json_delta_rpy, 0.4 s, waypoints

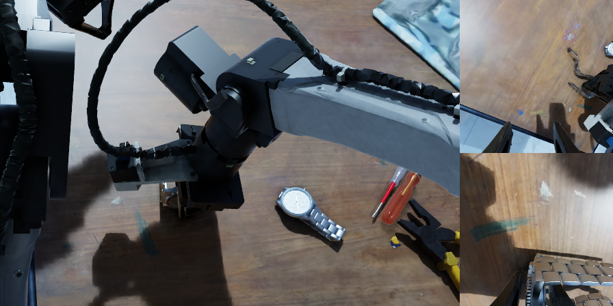R 277 20 15, -11 13 -99, 99 0 -11, 30. L 442 140 145, 0 -45 -89, -80 -54 27, 44. Camera 5 201 698, 42 -31 -85, -14 -95 28

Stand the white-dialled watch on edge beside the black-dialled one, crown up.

{"right": {"position": {"x": 3.3, "y": -0.6, "z": 25.0}, "rotation": {"roll": 0.8, "pitch": -0.9, "yaw": 0.0}, "grip": 0.33}}
